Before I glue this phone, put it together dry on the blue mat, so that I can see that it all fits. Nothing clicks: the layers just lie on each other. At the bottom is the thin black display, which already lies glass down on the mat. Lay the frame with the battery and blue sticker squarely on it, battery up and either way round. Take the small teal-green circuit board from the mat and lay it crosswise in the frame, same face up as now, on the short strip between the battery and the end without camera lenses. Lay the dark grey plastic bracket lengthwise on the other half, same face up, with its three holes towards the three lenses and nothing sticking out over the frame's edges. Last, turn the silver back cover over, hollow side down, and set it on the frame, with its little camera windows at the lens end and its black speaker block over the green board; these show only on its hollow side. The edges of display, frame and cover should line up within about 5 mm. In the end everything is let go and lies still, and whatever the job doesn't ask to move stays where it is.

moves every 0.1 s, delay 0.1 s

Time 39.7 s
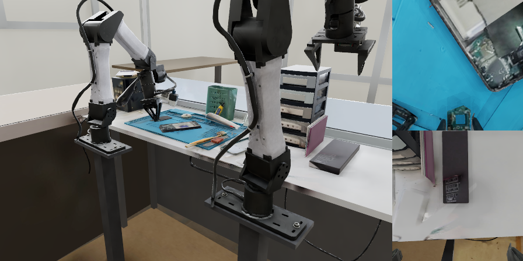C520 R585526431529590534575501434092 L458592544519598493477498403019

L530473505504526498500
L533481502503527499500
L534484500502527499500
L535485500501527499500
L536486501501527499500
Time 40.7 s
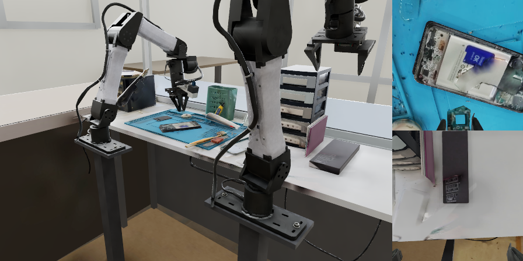C520 R585526431529590534575501434092 L487583543510598482420498441019

L530498497501526498500
L520497498501520499500
L514500497501518499500
L511501497501517499500
L508501497501514500500
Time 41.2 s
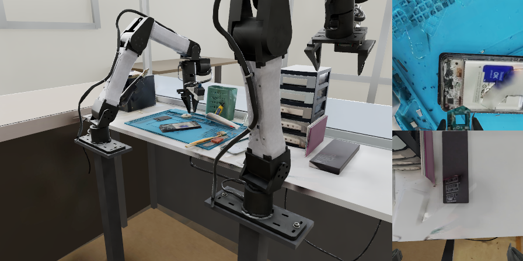C520 R585526431529590534575501434092 L496585542506598480408498461019

L505502497501509500500
L503502497501505500500
L503502497501503499500
L501505496
L499507495
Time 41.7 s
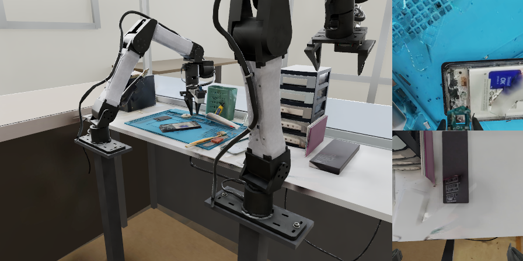C520 R585526431529590534575501434092 L498587541505598480405499469019

L499507494
L499505494
L498502495
L498500497
L498499498
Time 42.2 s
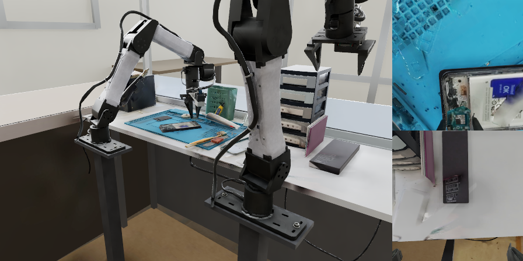C520 R585526431529590534575501434092 L498590539505598480405499470019

L499499498
L499499498
L499499498
L499499498
L498499498
L499499498
L499499499
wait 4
L500503497500502500500
L500505495500504500500
L500507494499505500500
L500507495500504500500
L500508497500503500500
L499507497
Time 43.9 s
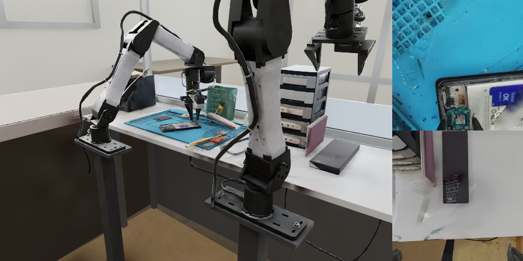C520 R585526431529590534575501434092 L498592537504598479404498473019

L500506499
L499507499
L499506499
L499506499500499501500
L500504500
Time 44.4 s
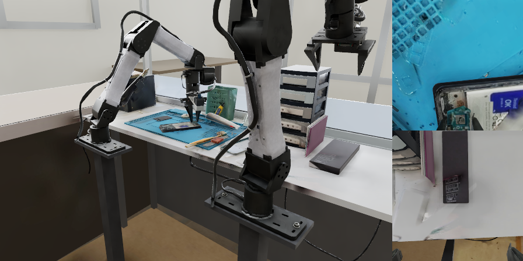C520 R585526431529590534575501434092 L498593537504598479404499474019

L499503500
L499503500
L499503500
L499503500
L499503500
L499503500
L499502500
hold
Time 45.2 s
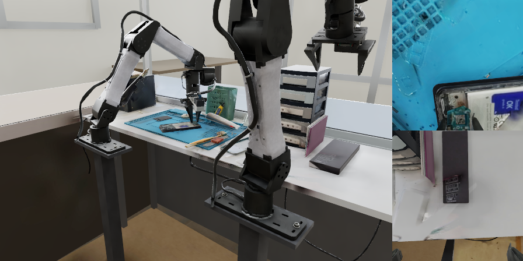C520 R585526431529590534575501434092 L498594537504598480404498473019

hold
hold
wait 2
L500500500500500500514
L500500500500500500506
hold
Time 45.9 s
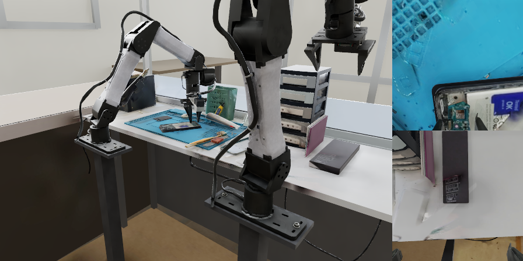C520 R585526431529590534575501434092 L498594537504598480404498473027

hold
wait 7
L502494501501500499500
L505488503
L505480503
L506472504502500497500
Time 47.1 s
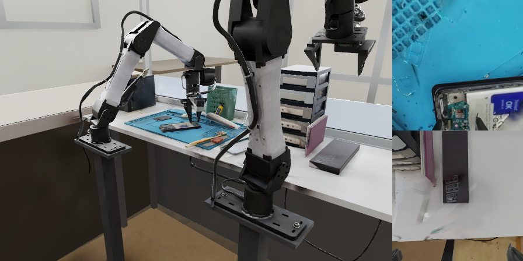C520 R585526431529590534575501434092 L498593537503598480404498473026

L506467504502500497500
L505462504502500497500
L505464506503492495500
L502469508503484493500
L496472509502478493512
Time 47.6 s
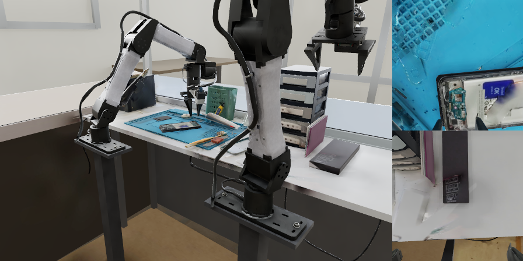C520 R585526431529590534575501434092 L498586537502598479405495470026

L491473509502475492512
L487477511500473492519
L485480510499472493514
L485481510499472493519
L485482510499472492513
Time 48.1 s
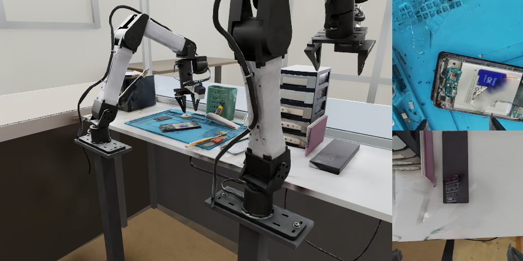C520 R585526431529590534575501434092 L492583541512598484420500440057

L484482510499472492519
L483483510499472492514
L484484511499473492506
L483485511499473493500
L483486511499473493500
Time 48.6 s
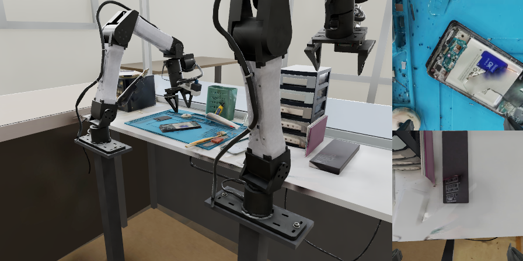C520 R585526431529590534575501434092 L484582545520597489442503419076

L483487511499473492500
L483487512500473492500
L482487512499473492500
L482487512499473492500
L483488512500473493500
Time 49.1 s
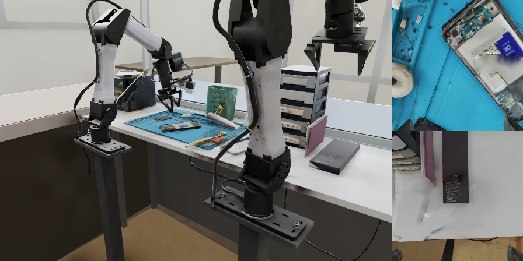C520 R585526431529590534575501434092 L476583550527596496473504404076

L483489512500473493500
L483489512500473493500
L481491513500472493500
L482491513501473493500
L482492513501473494500
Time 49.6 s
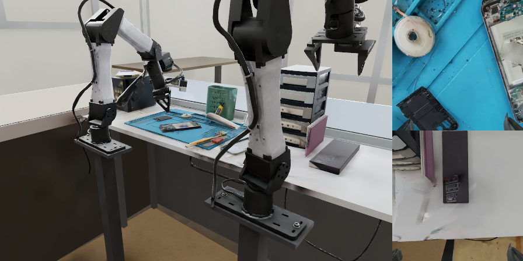C520 R585526431529590534575501434092 L468584555531595505507503400076

L482492514501473494500
L482493514501472495500
L481494514501472495500
L483495514501472495500
L484496514502472495500
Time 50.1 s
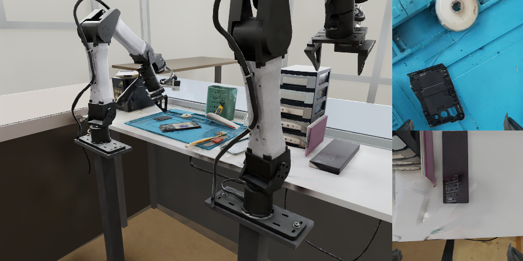C520 R585526431529590534575501434092 L462586559532594514539501408076

L488496512502474496500
L491496510502476497500
L495497510502483497500
L497497508503489498500
L499498507503494499500
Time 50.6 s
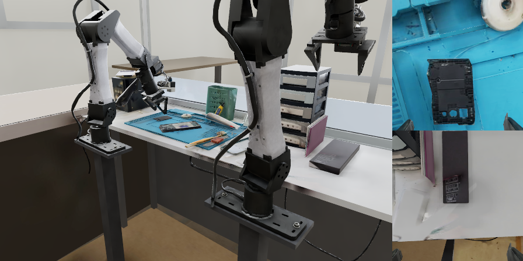C520 R585526431529590534575501434092 L459589562530593522562499422076

L499501506502496499500
L499502506502498500500
L499505504
L499504503
L498501503
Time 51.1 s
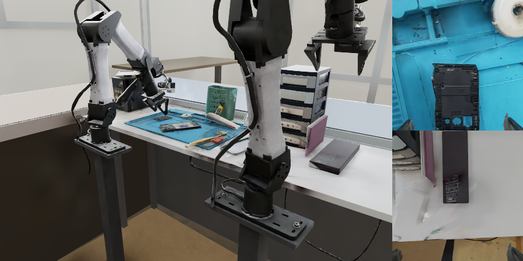C520 R585526431529590534575501434092 L459591563530592524565499424076

L499498503
L499497503
L499497503
L499497503
L499497503
L499497503
L499497503
L499497503
L499497503
L499497503
L499497503
L500497503
L500497502
L500497502
L500497502
L500497502
L501497502
L501497501
L501497501
L500497502
L500497502
L501497501
L501497501
L501497501
L504502503
L508506505501500499500
L508509504
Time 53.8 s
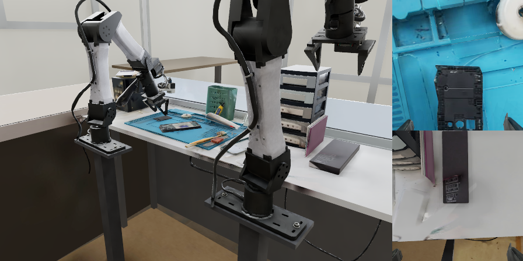C520 R585526431529590534575501434092 L460591564530592526565500424076

L506512500
L505510500
L504510499500500500500
L502511497
L500512496
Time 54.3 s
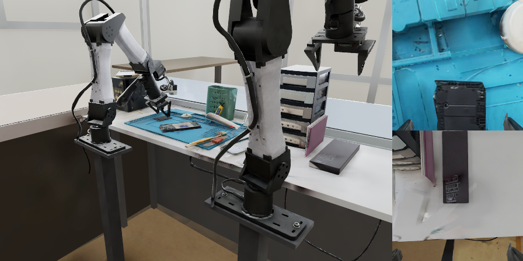C520 R585526431529590534575501434092 L462594566531591528566501424076

L499511495
L499510494497500501500
L499507495497500501500
L499506496
L500505496
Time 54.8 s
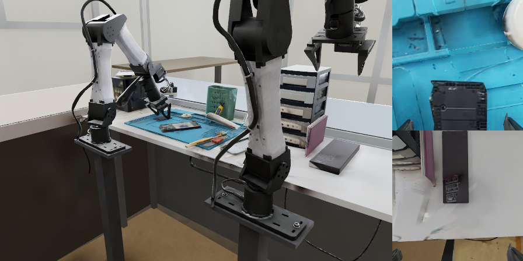C520 R585526431529590534575501434092 L462596566530591527566501425076

L500504496
L500504496
L500504496
L500504496
L500504496
L500504496
L500503497
L499502497
L500502498
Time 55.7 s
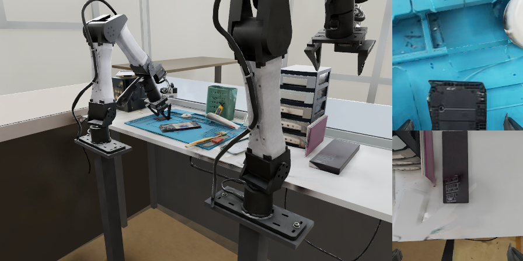C520 R585526431529590534575501434092 L462597565530592526566500425076

L500501498
L500501498
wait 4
L500500499500500500495
L500500499500500500495
L500500500500500500494
L499500501500500500494
L499500501500500500494
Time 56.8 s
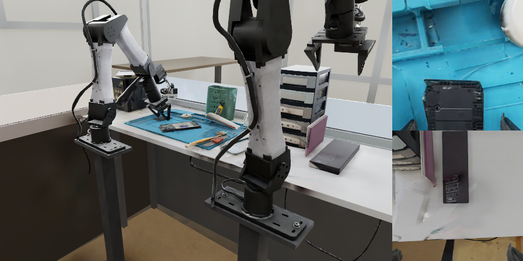C520 R585526431529590534575501434092 L462597565530592525565500424067

L499500501500500500494
L499500501500500500494
L499500501500500500494
L498500501500500500494
L499500501500500500494
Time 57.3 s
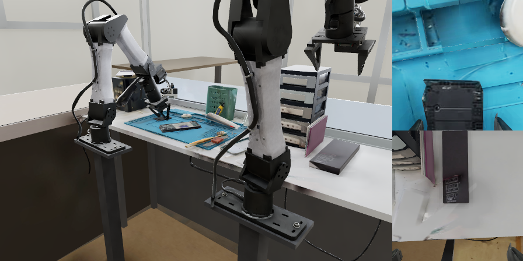C520 R585526431529590534575501434092 L462597565530592525565499424058

L499500501500500500494
L500500501500500501494
L500500501501500501494
L499500501501500501494
L498500501501500501494
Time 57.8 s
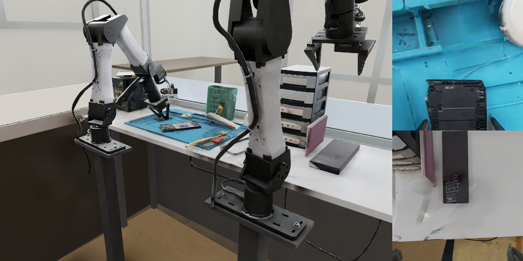C520 R585526431529590534575501434092 L462597564530592525565499424048

L498500502500500501495
L498500502501500500495
L499499502501500500507
hold
hold
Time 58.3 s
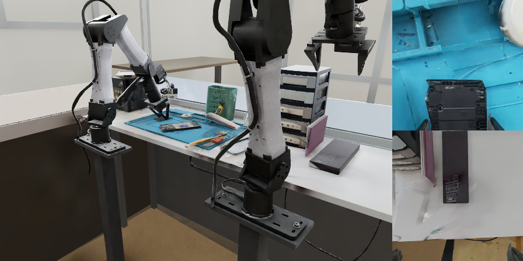C520 R585526431529590534575501434092 L462597564530592525565499424048

hold
L501490505502500500500
L504481509504500499500
L504473509504500498500
L504467510505500498500
L508457494506506497500
L512449477507511497500
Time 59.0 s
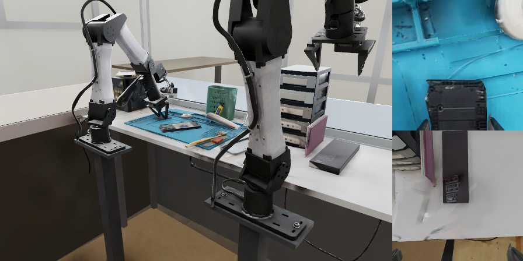C520 R585526431529590534575501434092 L461595562528594521565498424048

L515455468507514496500
L516467465506514496500
L512481461503512498500
L508490471501509498500
L509490473502508498500
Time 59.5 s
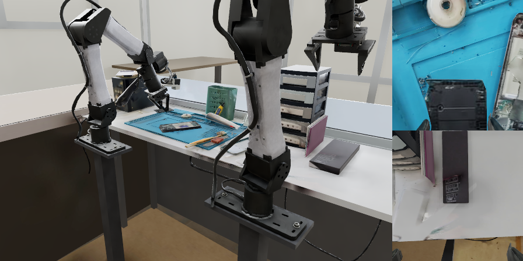C520 R585526431529590534575501434092 L465583548533592520553500415048

L509492468501508498500
L510493461501510498500
L507492473502506498500
L508497479501505498500
L508502482501505499500
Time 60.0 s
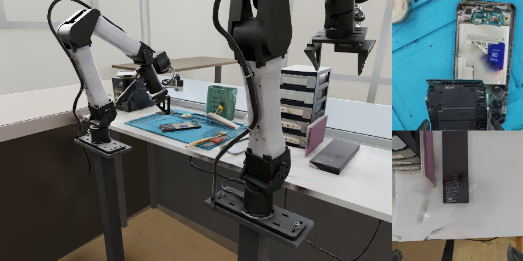C520 R585526431529590534575501434092 L469583535535592515541499409048

L508504482501505499500
L509502487502504498500
L507497494503502497500
L506498500503500497500
L506499503503500497500
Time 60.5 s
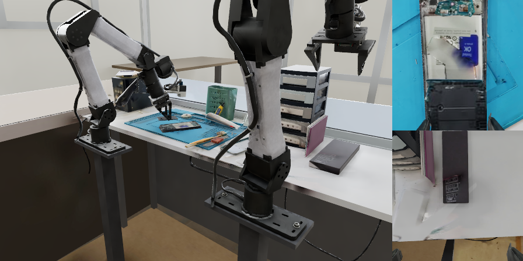C520 R585526431529590534575501434092 L471586529535593510535498406048

L507501504503500498500
L506504503
L505506503
L505507502
L505504502
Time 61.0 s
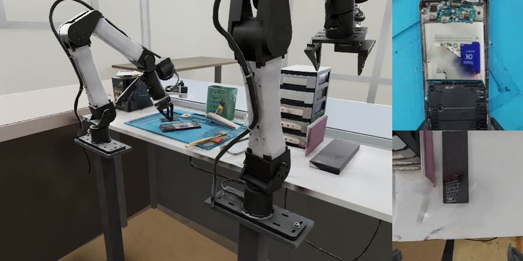C520 R585526431529590534575501434092 L473588529536592512534499406048

L503502501
L502499502
L502498502
L503498502
L503498502
L503498502
L503498502
L503498502
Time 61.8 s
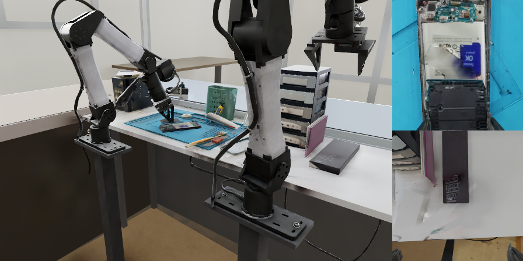C520 R585526431529590534575501434092 L473589529536593512534499406048

L502498502
hold
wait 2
L503503501
L505506502500499499500
L504508501
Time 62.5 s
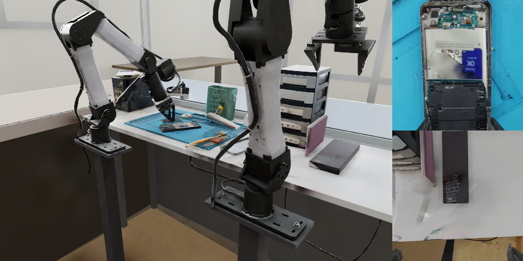C520 R585526431529590534575501434092 L474589530537592514534500406048

L501510499
L501510499
L500508499
L499508499
L499507499
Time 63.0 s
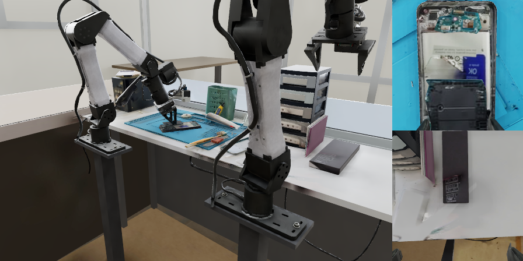C520 R585526431529590534575501434092 L476592531537592513535499406048

L499506498
L498504498
L498503498
L499502499
L499502499
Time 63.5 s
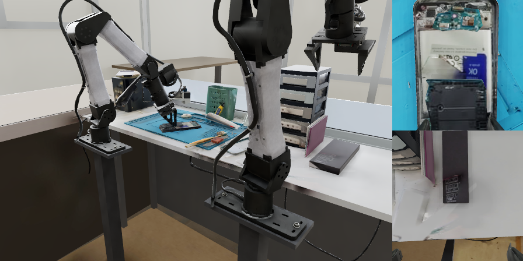C520 R585526431529590534575501434092 L475594531537592513535499406048

hold
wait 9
L500500500500500500514
L500500500500500500508
hold
hold
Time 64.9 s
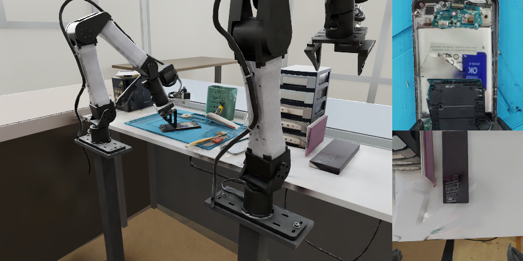C520 R585526431529590534575501434092 L475594530537592513535499406057

hold
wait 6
R492508507500501500500 L503491502501500498500
R484515514499502501500 L507482505502500497500
R475523519499503501500 L507476505503500497500
R473524519500506501500 L508471506503500496500
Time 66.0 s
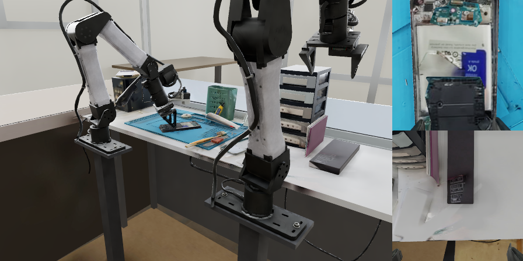C520 R582530435527590534577501436092 L475594530536593512535499406056

R473523518500507501500 L508467507504500495500
R475523517500508501500 L507466506503500495500
R476525518500509500500 L507466506503500496500
R476525517500509500500 L507465506503500496500
R477525517500509500500 L505462507501497493500
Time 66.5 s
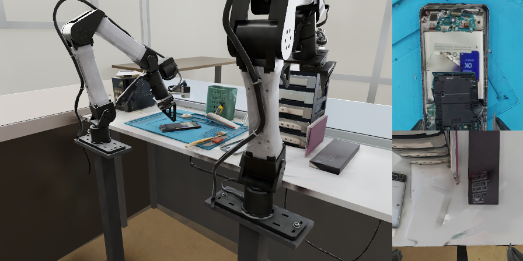C520 R570541445526591533577501436092 L475587530536593512535499406056

R478524517500509500500 L502459508498495491500
R478525517500509500500 L501456508496493489500
R478527518499509500500 L500458508494492487511
R478530519498508500500 L500460506493492486511
R479532520498508500500 L498462505492493486506
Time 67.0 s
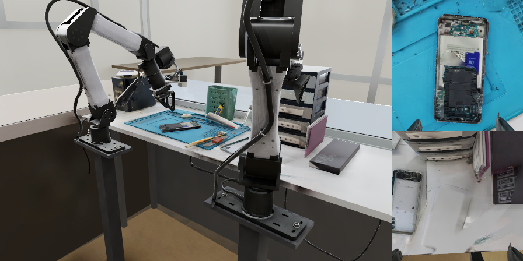C520 R559550454527591532574501433092 L472577532539591510543492410064

R479532519498508500500 L499463504492493486513
R479532519498508500500 L499463504493493486513
R479531519498507500500 L499464504493493486506
R479531519498507499500 L500468503494494486513
R479532519498507499500 L502471502494495487513
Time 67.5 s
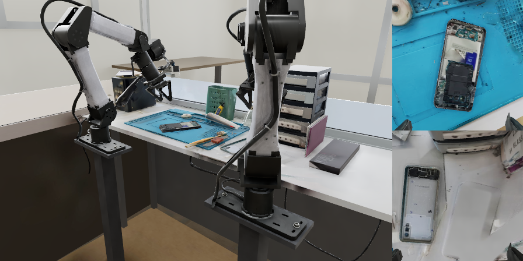C520 R548561465527591530572501431092 L469569534547588505552477418083

R479533519498507499500 L502473501494496488506
R480534518498507499500 L503476501497497490500
R481534518499507499500 L505480501499499492500
R482532517499506499500 L505482500501500493500
R489523510499505499500 L504483501501500494500
